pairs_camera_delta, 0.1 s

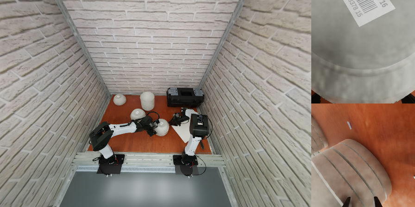R 147 202 893, -79 43 44, 59 72 35, 24. L -15 244 854, 54 33 78, 41 70 -58, 93. Camera 877, 1 -64 -77

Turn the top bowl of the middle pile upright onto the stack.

R: position x=-8 y=+3 z=-3 rotation rx=-0.2 ry=-0.9 rz=-1.3 grip=+1 | L: position x=+13 y=-8 z=-7 rotation rx=+2.1 ry=+2.6 rz=-1.2 grip=+1
